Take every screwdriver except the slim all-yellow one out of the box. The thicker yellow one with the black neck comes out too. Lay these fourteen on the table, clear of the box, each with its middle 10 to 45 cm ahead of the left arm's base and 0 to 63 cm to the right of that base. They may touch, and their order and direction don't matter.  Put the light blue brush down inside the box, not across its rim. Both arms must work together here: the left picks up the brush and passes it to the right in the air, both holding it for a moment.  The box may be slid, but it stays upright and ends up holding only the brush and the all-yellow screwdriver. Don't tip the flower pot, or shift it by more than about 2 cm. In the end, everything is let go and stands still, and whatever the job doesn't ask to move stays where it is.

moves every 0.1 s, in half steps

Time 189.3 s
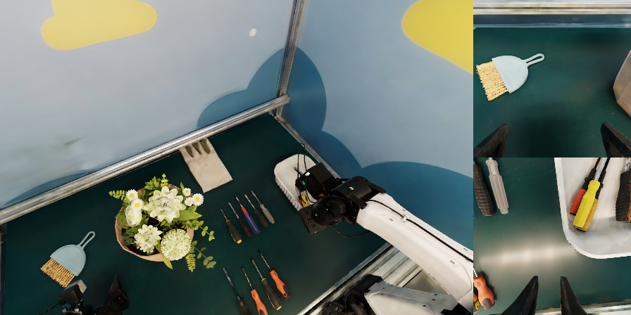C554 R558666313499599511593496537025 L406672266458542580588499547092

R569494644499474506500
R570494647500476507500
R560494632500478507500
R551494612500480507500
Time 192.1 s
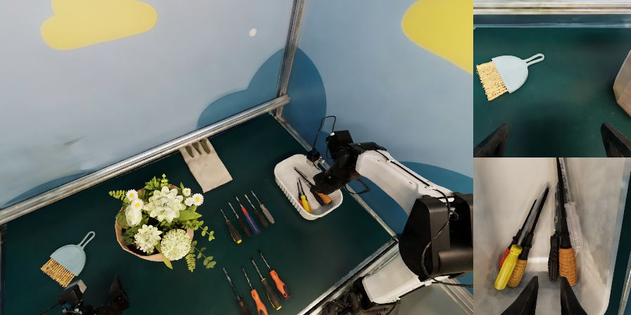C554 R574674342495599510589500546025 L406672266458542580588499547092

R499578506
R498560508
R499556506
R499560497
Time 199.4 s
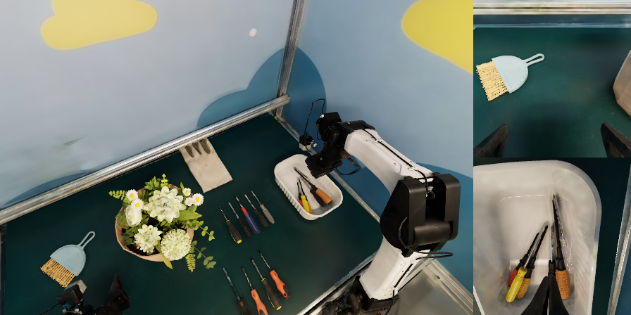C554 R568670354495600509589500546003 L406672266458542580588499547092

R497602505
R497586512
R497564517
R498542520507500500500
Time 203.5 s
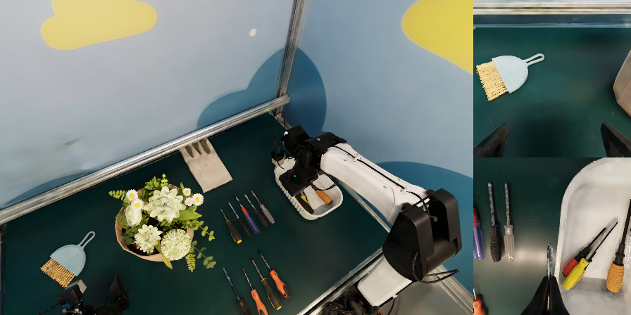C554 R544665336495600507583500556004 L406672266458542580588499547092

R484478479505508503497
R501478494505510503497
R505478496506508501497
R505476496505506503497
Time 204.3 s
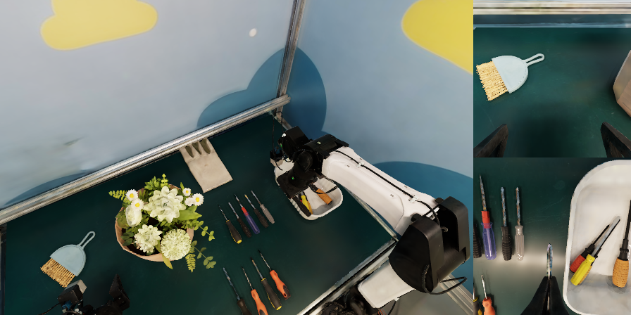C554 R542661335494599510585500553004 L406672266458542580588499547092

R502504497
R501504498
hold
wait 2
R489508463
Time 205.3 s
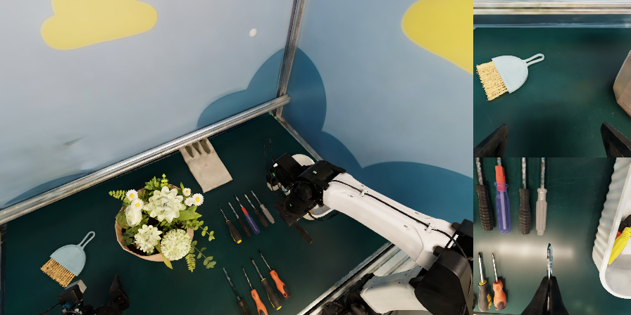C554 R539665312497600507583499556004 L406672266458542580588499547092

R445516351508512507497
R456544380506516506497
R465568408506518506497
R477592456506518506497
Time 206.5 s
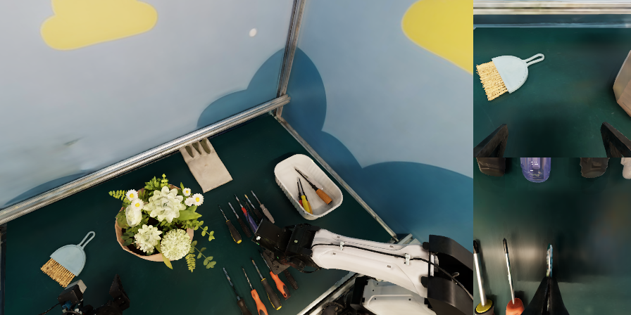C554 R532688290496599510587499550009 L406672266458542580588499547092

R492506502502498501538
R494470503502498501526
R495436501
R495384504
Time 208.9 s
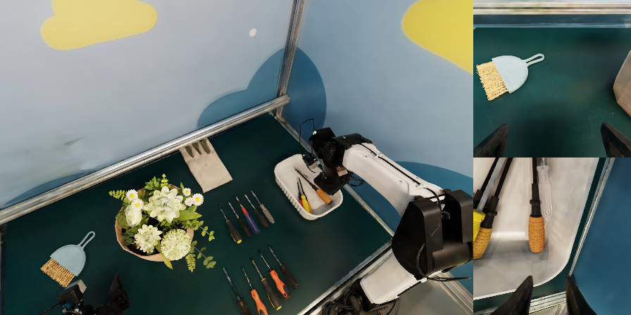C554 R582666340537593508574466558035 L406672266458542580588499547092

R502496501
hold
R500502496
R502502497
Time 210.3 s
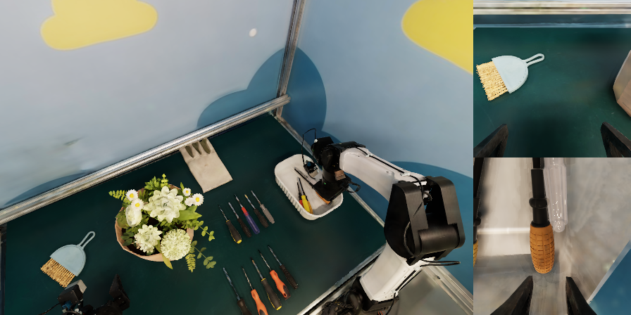C554 R585680338532595497579475557035 L406672266458542580588499547092

R487522511507502508500
R490518506506502506500
R492524498
R492528493
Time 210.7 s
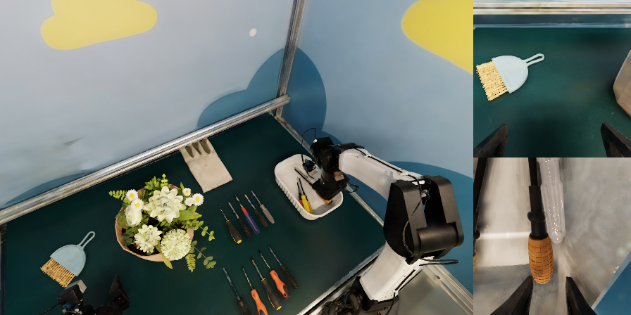C554 R584681340531595500579474556035 L406672266458542580588499547092

R492534493
R491542495
R493546496
R497548498
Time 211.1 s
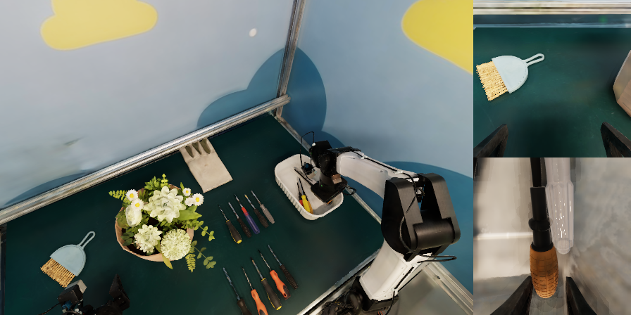C554 R584686340531595499579475556035 L406672266458542580588499547092

R497534498
R496522500
R494514499
R495512497
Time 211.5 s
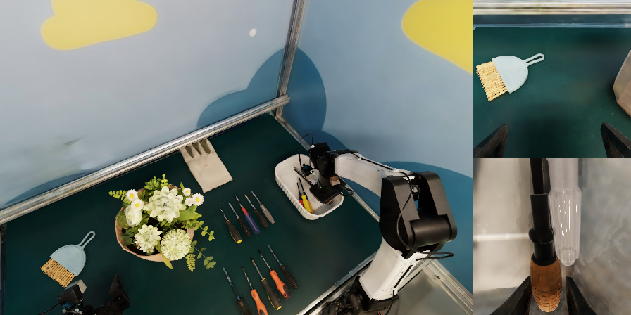C554 R584688340531595500579475556035 L406672266458542580588499547092

R496512495
R495512493
R495512493
R497510494
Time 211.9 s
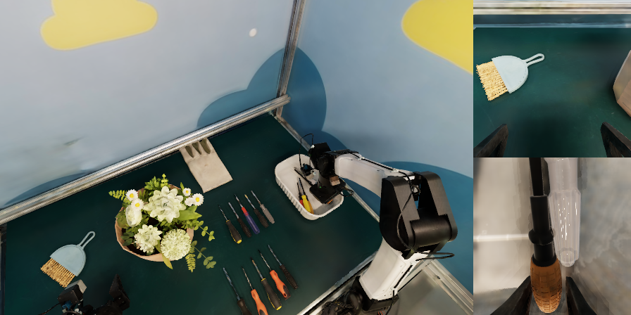C554 R584688340530595500579474555035 L406672266458542580588499547092

R498510492
R498510492
R498510492
R499510490
R498510492
R498506492496502502494
R499504490496500502494
R500504493497500501488
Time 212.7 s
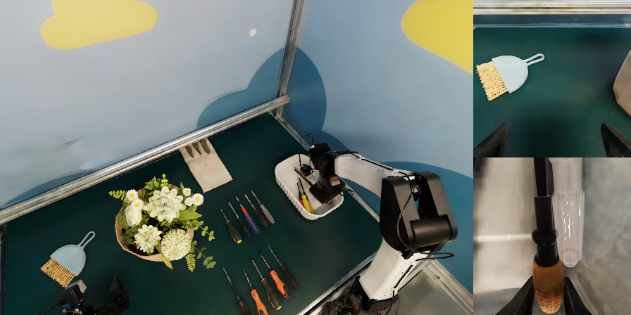C554 R584688340529596500579476556028 L406672266458542580588499547092

R499504495499500502488
R492478491498500499488
R485452487498500499494
R477406480498502499494
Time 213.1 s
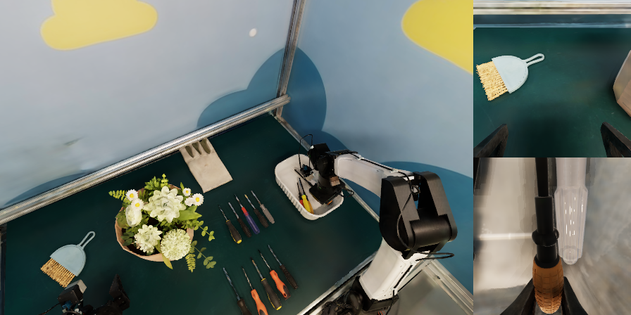C554 R583687339530595498580477556025 L406672266458542580588499547092

R468360479502500501494
R449336477508502509504
R433340464509502517500
R396396436507504532500
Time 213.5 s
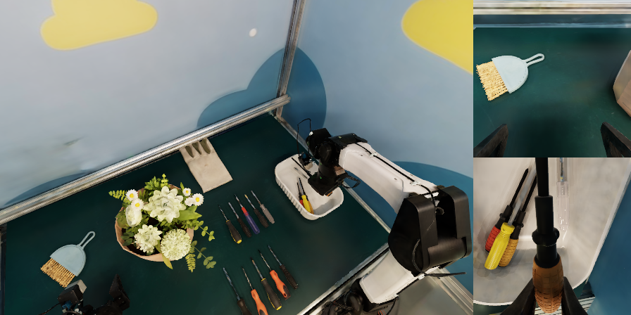C554 R576669339526596504580476555025 L406672266458542580588499547092

R367446419505506547500
R360476419507506552500
R364486431507508555500
R406484467511510541500
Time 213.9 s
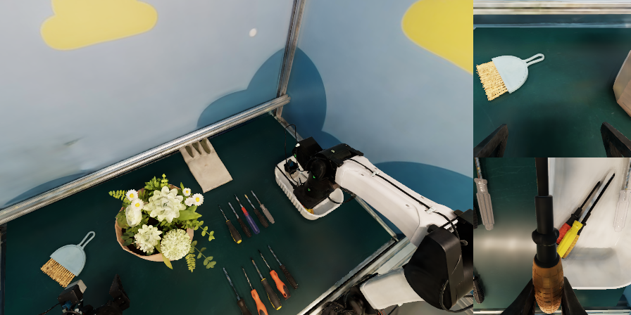C554 R555665325505600505583493555025 L406672266458542580588499547092

R444480493511510529500
R473480507509508517500
R484480507507506511500
R491480504507502508500
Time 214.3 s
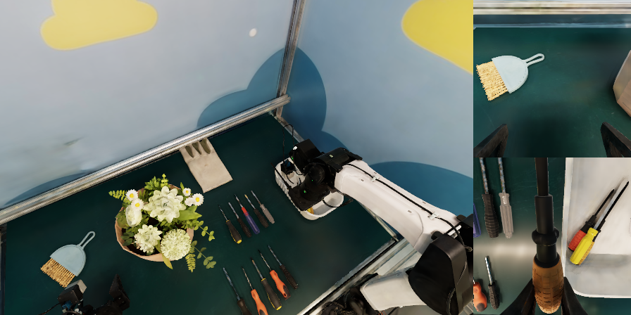C554 R551664325499600506585498552025 L406672266458542580588499547092

R491480504508502507500
R494482503506500506500
R496486502505500503500
R496492502
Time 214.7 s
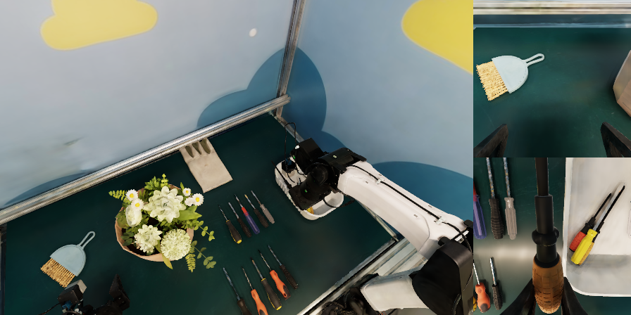C554 R550663325496600509586499551025 L406672266458542580588499547092

R498496503
R498498503
R498498503
hold
R498498503
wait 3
R497502461497500498500
R498508420491500495500
R498516363486502492500
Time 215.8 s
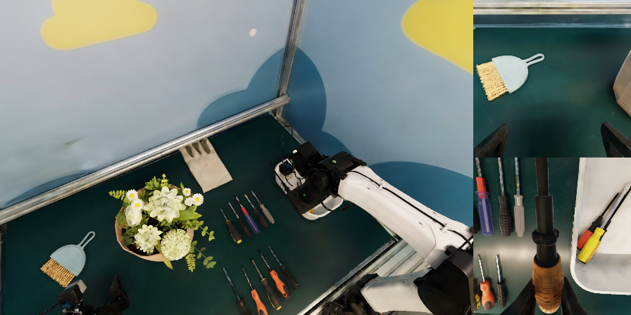C554 R548662322495599510585499553025 L406672266458542580588499547092

R505524327479506488500
R512530311475508483500
R516532308473512482500
R521558336476516482500
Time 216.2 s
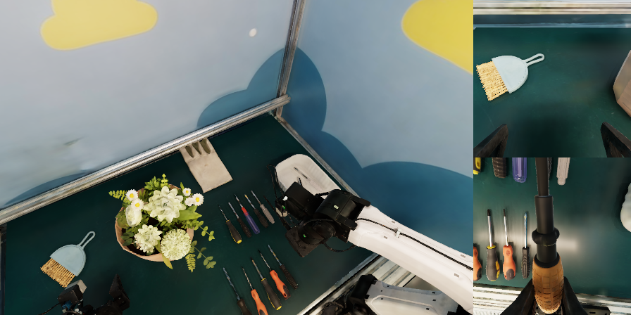C554 R544664291498600502582501558025 L406672266458542580588499547092

R523580363479520481500
R525608420484520484500
R518620462490518490500
R507604492496516495500
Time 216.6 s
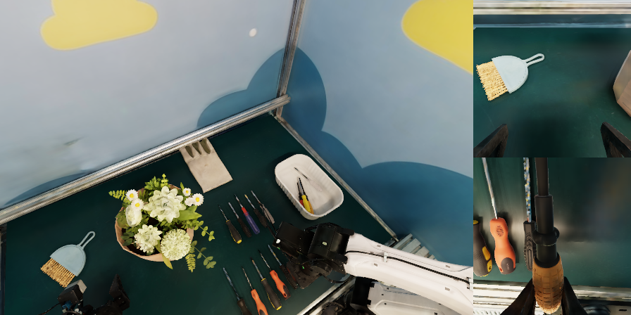C554 R548679277506600493584499554025 L406672266458542580588499547092

R499588502498510499500
R495554504501506503500
R499532502
R505518499
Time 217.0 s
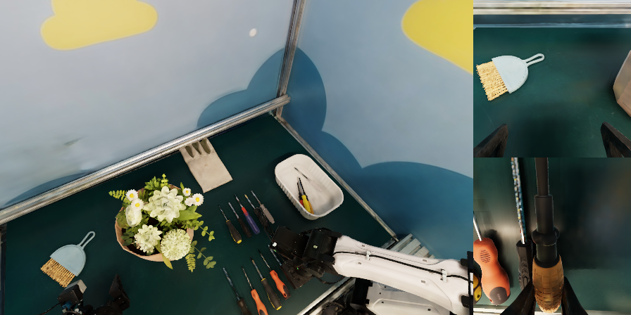C554 R546686278502600495585501552025 L406672266458542580588499547092

R515514495496504495500
R520516493495504493514
R521516491496504491510
R519476490496504491506
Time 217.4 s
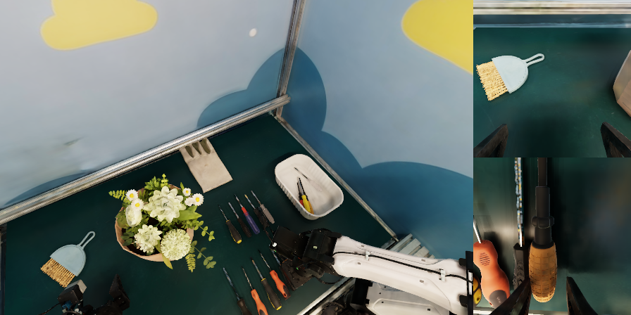C554 R546687278503600495586501552036 L406672266458542580588499547092

R516434493497502494500
R512378503
R510338510
R537364556501496491494
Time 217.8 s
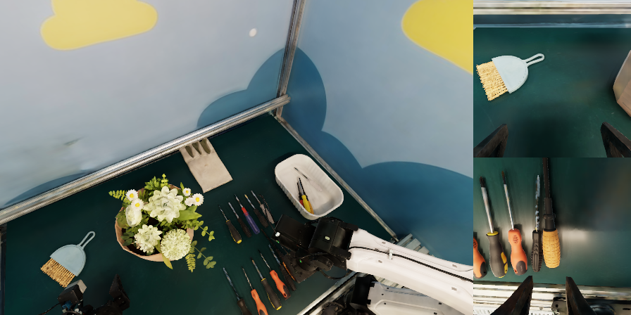C554 R544669281499600497587503550034 L406672266458542580588499547092

R567410592498490483494
R589466625498486476492
R584496639500476477495
R572504650504468481500
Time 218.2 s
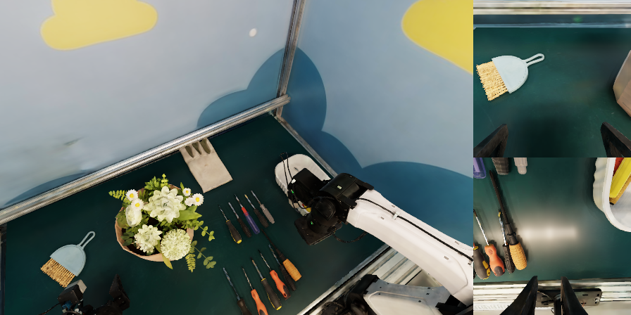C554 R555663301507600495589496546025 L406672266458542580588499547092

R561502662508464486500
R555500673513466489500
R555500677513466489500
R556502675513470489500
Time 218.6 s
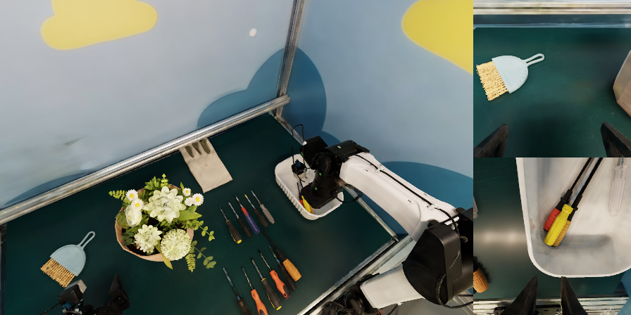C554 R564664328512599499584491554025 L406672266458542580588499547092

R557504676511470488500
R552504655510474490500
R546502633509476489500
R529498577505482491500
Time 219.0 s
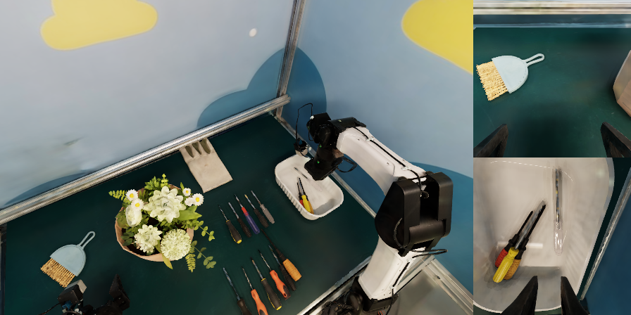C554 R572666352515599505579485560025 L406672266458542580588499547092

R516494537503486495500
R507494508500490496500
R505494503499494497500
R505494503
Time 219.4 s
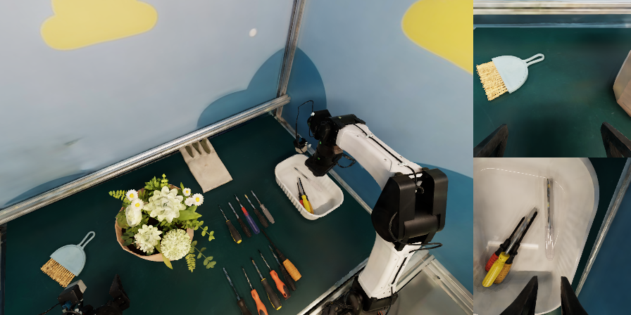C554 R573666355516599506576484563025 L406672266458542580588499547092

R505494503
R505496503
R505498503
R504500500
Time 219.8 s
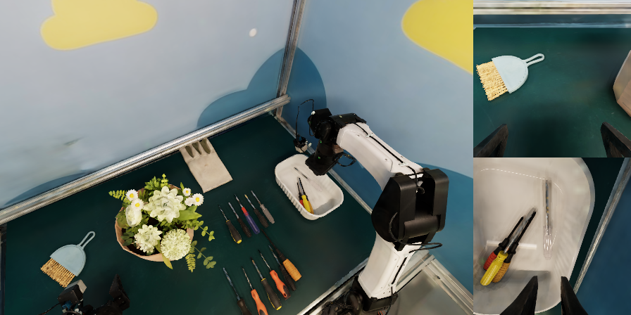C554 R573665355517598507575483564025 L406672266458542580588499547092

hold
R501504498
R500504500
hold
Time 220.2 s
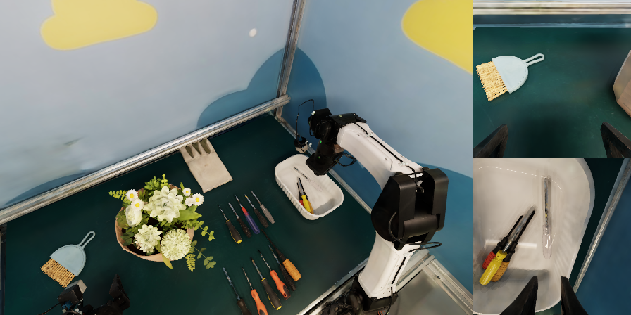C554 R573666355517598506575483564025 L406672266458542580588499547092

hold
hold
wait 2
R507530500
R515560497
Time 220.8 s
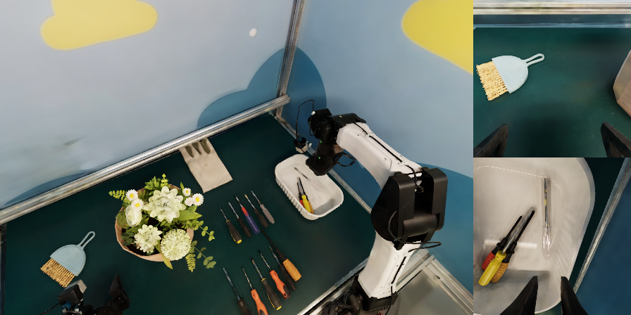C554 R574667355517598506575483564025 L406672266458542580588499547092

R515590495
R508600498
R499570509506498501500
R495544516509498501500
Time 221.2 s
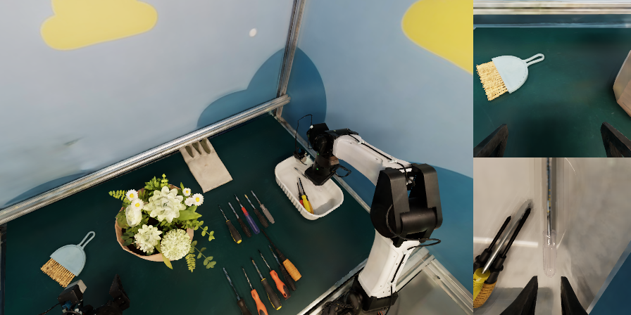C554 R576680353518598503576484563025 L406672266458542580588499547092

R495520513509498501500
R497514510506498501500
R497520501
R498524496
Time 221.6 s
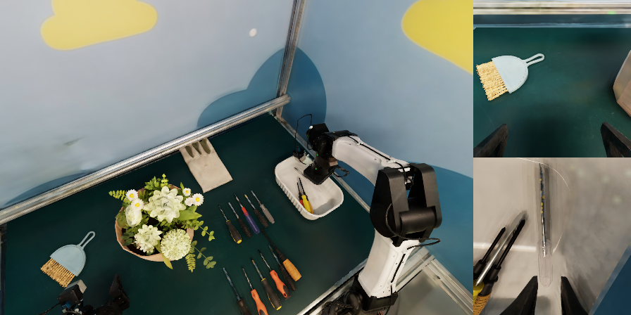C554 R576681356517598507576482563025 L406672266458542580588499547092

R497534494
R495542493
R495546493
R496546495
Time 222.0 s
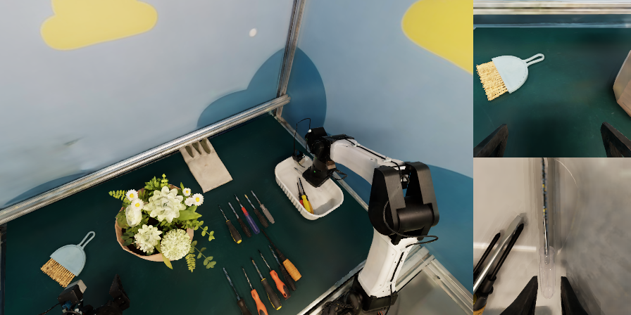C554 R576686355517598506576483563025 L406672266458542580588499547092

R497536498
R496524500
R497514498
R496512495
R496512495498498499495
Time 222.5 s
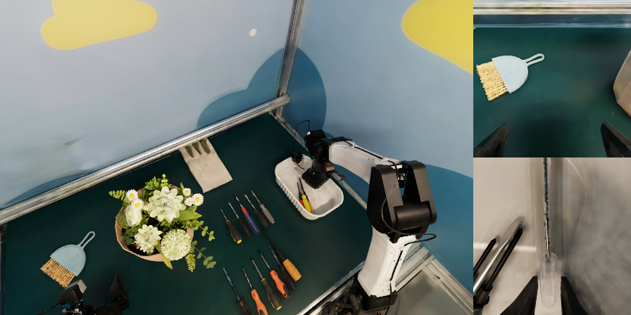C554 R576688355517598506576483563024 L406672266458542580588499547092

R496512495498498499495
R497512494498498499490
R500510493498500499490
R498488492498500499491
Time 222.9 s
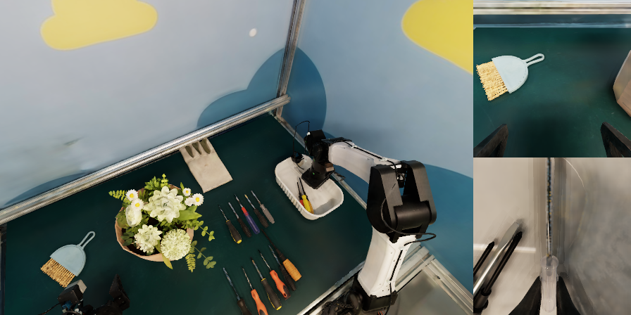C554 R576689355517598507576483563016 L406672266458542580588499547092

R495466488498500499492
R492432486498500499495
R487398483498500499495
R478358485502500501505
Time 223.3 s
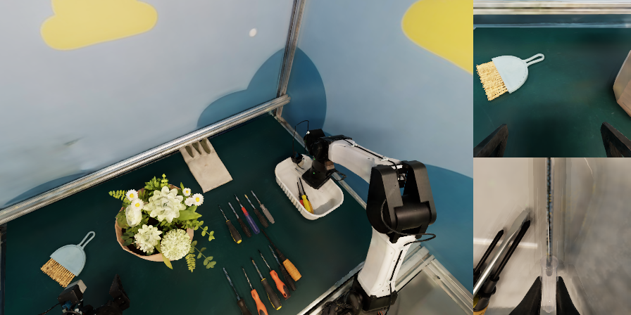C554 R575685353518598503575484564016 L406672266458542580588499547092

R473328487508500502500
R442348460507506511500
R415384430505512519500
R387432404502518529500
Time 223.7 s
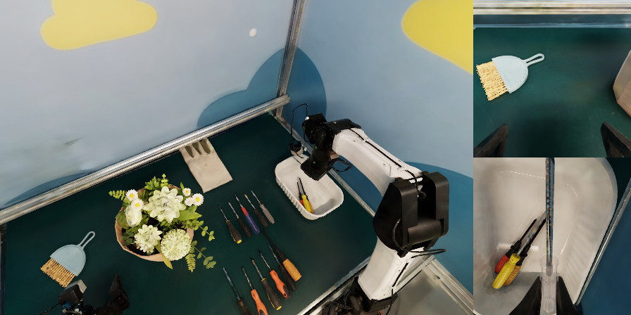C554 R569667352516598508576483563016 L406672266458542580588499547092

R372460398502522536500
R379474405502524536500
R388474426507526536500
R424470463509522528500
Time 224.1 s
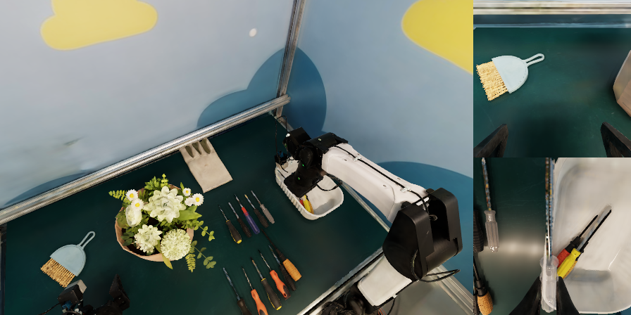C554 R551666336504600505580494559016 L406672266458542580588499547092

R456468488510518522500
R479468504510514515500
R488470505507510511500
R490470501508506509500
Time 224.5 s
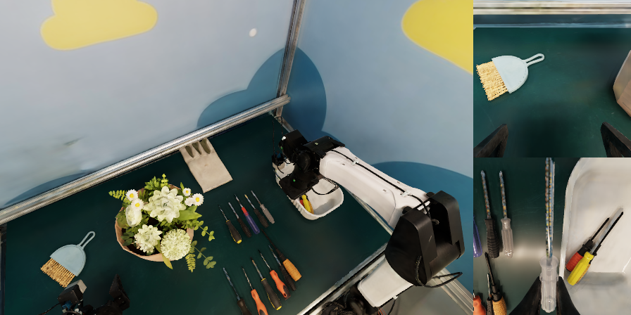C554 R546666334499600506584497554016 L406672266458542580588499547092

R490470501508504509500
R493472500507502508500
R497482501504502505500
R497494501
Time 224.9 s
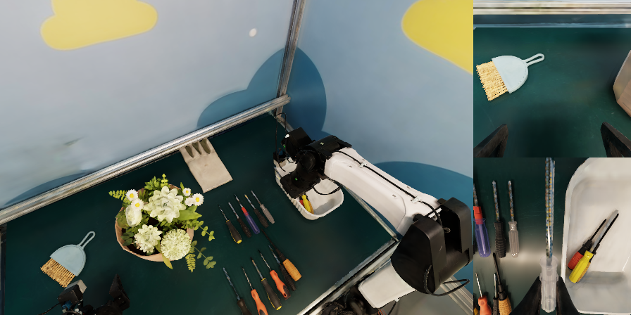C554 R545662334496599509585499553016 L406672266458542580588499547092

hold
hold
R469518489486500492500
R441538475474502485500
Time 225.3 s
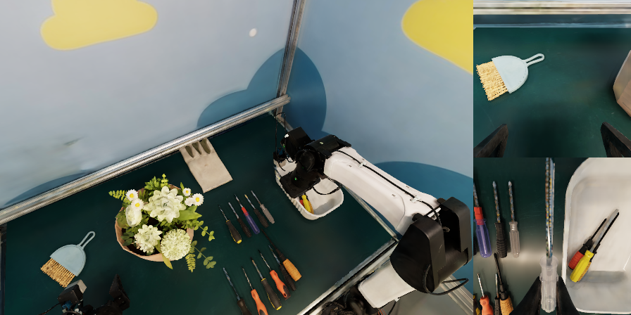C554 R543662334496600508585499552016 L406672266458542580588499547092

R431576472470504480500
R444610465472504481500
R482620471478506485500
R499618486489506491500
